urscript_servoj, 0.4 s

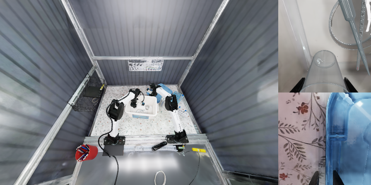R joints 20 144 126 -60 -3 -15, 501 -110 25, 16 13 -98, 59 -81 -1, 20. L joints -29 118 94 -65 0 76, 354 114 80, 4 -1 -100, -97 25 -4, 53. Camera -121 68 902, 63 -1 -77, -2 -100 0
servoj([0.3500, 2.5172, 2.1935, -1.0393, -0.0558, -0.2662]) # right
rq_move(201) # right
servoj([-0.5011, 2.0594, 1.6471, -1.1280, -0.0071, 1.3182]) # left
rq_move(109) # left

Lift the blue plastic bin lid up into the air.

servoj([0.3495, 2.5089, 2.1695, -1.0196, -0.0478, -0.2696]) # right
servoj([-0.4952, 2.0896, 1.6293, -1.1260, 0.0067, 1.3243]) # left
rq_move(122) # left
